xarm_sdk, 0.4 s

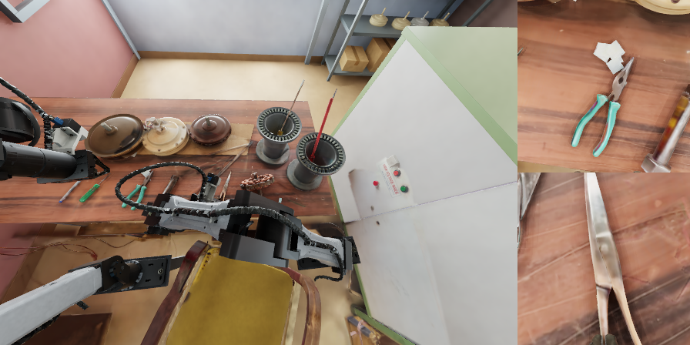R 209 59 15, 47 -35 -81, -46 -88 11, 4. L 273 349 182, 32 3 -95, 9 -100 0, 29. Camera 53 -57 588, 41 -8 -91, -9 -99 5
right.set_servo_cartesian([209.5, 58.6, 15.0, 172.6, -35.1, -23.5])
right.set_gripper_position(35)
left.set_servo_cartesian([272.8, 349.2, 182.0, -179.9, -18.7, 5.3])
left.set_gripper_position(265)

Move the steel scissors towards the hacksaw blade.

right.set_servo_cartesian([210.2, 53.5, 14.8, 171.0, -35.9, -22.6])
right.set_gripper_position(0)
left.set_servo_cartesian([272.9, 349.2, 182.2, -179.9, -18.7, 5.3])
left.set_gripper_position(271)
